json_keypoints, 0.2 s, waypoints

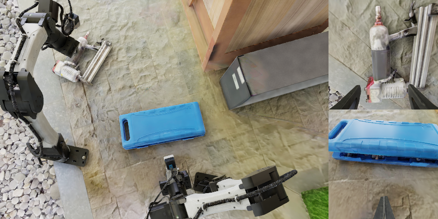R 31 -110 100, 67 32 -67, 45 -89 1, 0. L 394 366 110, 11 -5 -99, -28 -96 1, 70. Camera 13 -91 1136, 21 4 -98, 20 -98 0
{"right": {"points": [-49.3, -149.4, 181.0, 26.1, -101.4, 100.2, 35.0, -119.3, 100.4]}, "left": {"points": [380.1, 371.8, 228.7, 381.2, 323.1, 110.2, 406.5, 409.1, 109.1]}}

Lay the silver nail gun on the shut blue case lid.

{"left": {"points": [383.4, 374.2, 212.9, 385.2, 325.7, 94.3, 409.4, 412.3, 93.3]}}
